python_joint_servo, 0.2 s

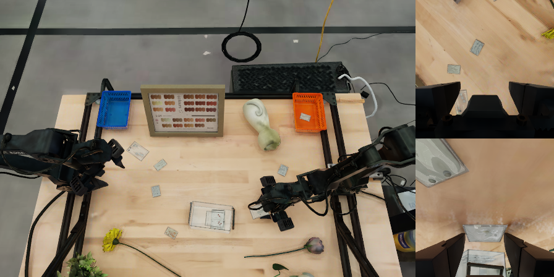R joints 15 86 17 19 -2 -1, -82 -175 11, -19 59 -78, -95 -31 0, 43. L joints 1 46 45 -69 1 -134, -9 293 167, -2 -36 -93, -68 69 -25, 67. Camera -275 -10 1047, 40 2 -91, 1 -100 -1
right.servo_j([0.269, 1.500, 0.291, 0.330, -0.038, -0.016])
right.gripper.move(0.043)
left.servo_j([0.016, 0.798, 0.790, -1.196, 0.009, -2.332])
left.gripper.move(0.067)

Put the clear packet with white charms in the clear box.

right.servo_j([0.267, 1.499, 0.290, 0.332, -0.041, -0.018])
right.gripper.move(0.000)
